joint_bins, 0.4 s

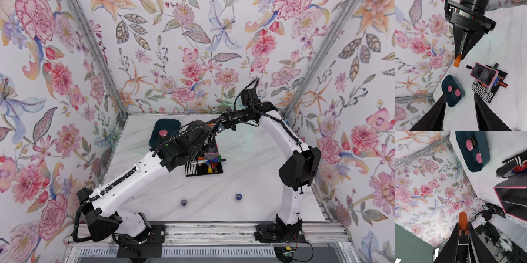R joints 19 115 115 -54 -61 71, 391 -12 309, -1 92 -38, -50 -33 -80, 15. L joints -51 81 88 -46 -26 25, 298 51 338, 79 -26 -56, -59 -55 -58, 49. Camera -124 71 882, 63 -1 -77, 0 -100 1

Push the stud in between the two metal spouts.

121 131 135 149 123 150 0 181 166 188 115 215 179 136
